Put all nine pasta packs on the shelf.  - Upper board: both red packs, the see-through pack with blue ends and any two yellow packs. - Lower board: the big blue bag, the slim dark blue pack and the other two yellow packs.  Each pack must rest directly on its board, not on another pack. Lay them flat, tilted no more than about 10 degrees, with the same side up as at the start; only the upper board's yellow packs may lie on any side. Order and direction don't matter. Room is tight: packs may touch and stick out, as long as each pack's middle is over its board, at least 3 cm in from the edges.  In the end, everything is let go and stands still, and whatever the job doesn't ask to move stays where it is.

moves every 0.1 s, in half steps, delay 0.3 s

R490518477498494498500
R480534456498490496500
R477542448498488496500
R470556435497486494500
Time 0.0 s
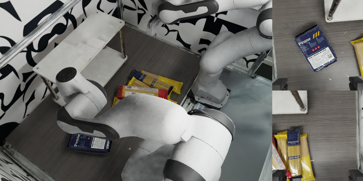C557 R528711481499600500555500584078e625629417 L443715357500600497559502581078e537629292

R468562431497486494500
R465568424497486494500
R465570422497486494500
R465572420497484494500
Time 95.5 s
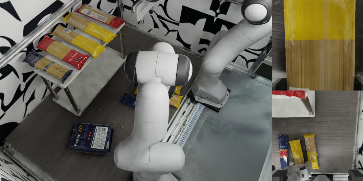C557 R513689481511599492553501584077e612623429 L539787421505600498538501593069e516643364

L421428462503510508490
L421428462503512508490
L413426460503512508490
L424434473503510506490
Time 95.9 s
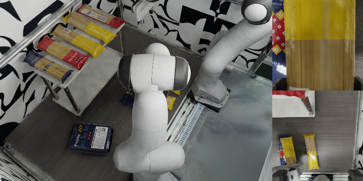C557 R513689481511599492553500584077e612623429 L528779414502600498541501591069e512635355

L414436472503510506490
L409438469504510504490
L399440464504512504490
L389442461504510502490
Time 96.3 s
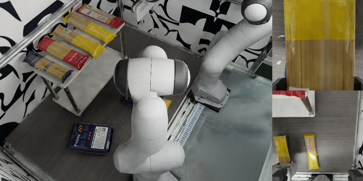C557 R513689481511599492553500584077e612623429 L520775408500600497544502590069e510630347

L385444459506510503490
L391448463506510501490
L414452474506508501490
L427456481506508501490
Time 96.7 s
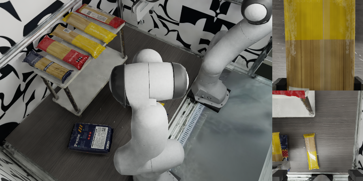C557 R513689481511599492553500584077e612623429 L509772402500600497547502588069e508628341

L437458486506508501490
L441460488506508501490
L445462491506506501490
L448462493504506502490
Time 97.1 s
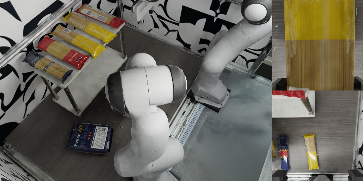C557 R512689482511599492553500584077e612623429 L498770397501600497549502587069e506626335

L454462496504506502490
L458464498504506502490
L458464500504506500490
L458464498504506500490
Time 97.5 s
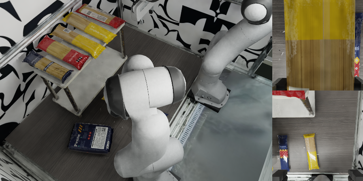C557 R512689482511599492553501584077e611623429 L493770394502600497550501586069e505625333

L458464498504504500490
L466464501504504502490
L472464503504504502490
L475464506504504502490
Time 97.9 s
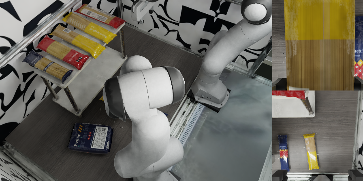C557 R512689482511599492554501584077e611623429 L490769393502600497551501586069e505625333

L477466506504504502490
L477466506504504502490
L477466506504504502490
L477468506504504502490
L483474506
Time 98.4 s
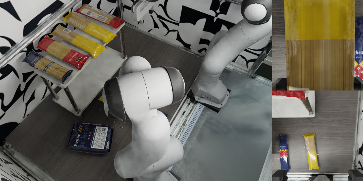C557 R512689482511599492554501584077e611623429 L489769393502600497551501586069e504625331

L489482505
L498494502
hold
L502508498
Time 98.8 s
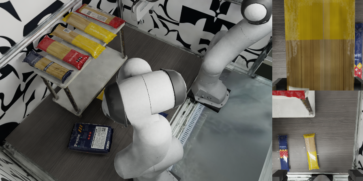C557 R512689482511599492554501584077e611623429 L486765393502600499552500585069e505624328

L502508498
L502506502
L502506504
L502504504
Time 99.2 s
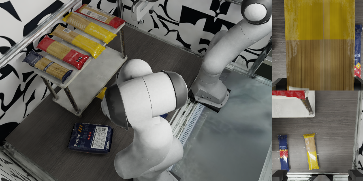C557 R512689482511599492554501584077e611623429 L486764393501600499553500585069e505623326

L502504504
L502504504
L502504504
L472506499504500502490
L442508494505500507490
L428506493507500509490
L411508489509498511490
L405508487509498511490
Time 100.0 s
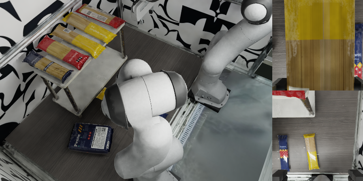C557 R512689482511599492554501584077e611623429 L485765393501600499553500585069e505623327

L399508486509500511490
L425506491507498509490
L423508505509500509490
L418508516511500511490
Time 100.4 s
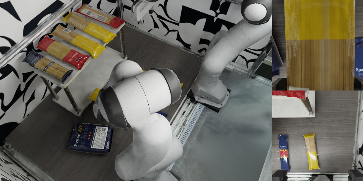C557 R512689482511599492554501584077e611623429 L472766390495600502553501585069e501624328

L407510525511500515490
L425510523509498511490
L423514531509496511490
L420516539511496513490
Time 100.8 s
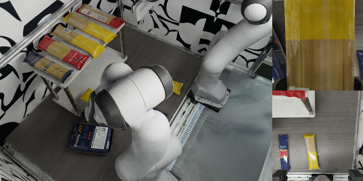C557 R512689482511599492554501584077e611623429 L462766389491599506554500584069e498625329

L411518546513496515490
L428516539511496513490
L427518545509498513490
L429520549509498513490
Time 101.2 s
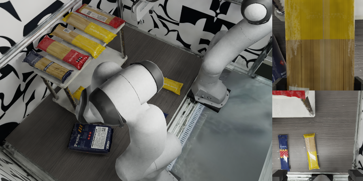C557 R512689482511599492554501584077e611623429 L451767392484598510554500584069e493627334

L429518549509498511490
L431518548509498511490
L439518544507498509490
L452514536507498507490
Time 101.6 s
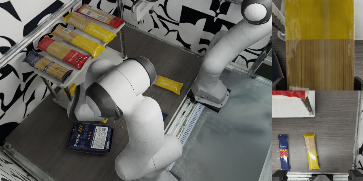C557 R512689482511599492554501584077e611623429 L441769396478597513554501584069e489631341

L461512532505498507490
L467510529506498505490
L469508525506496505490
L472506523506496503490
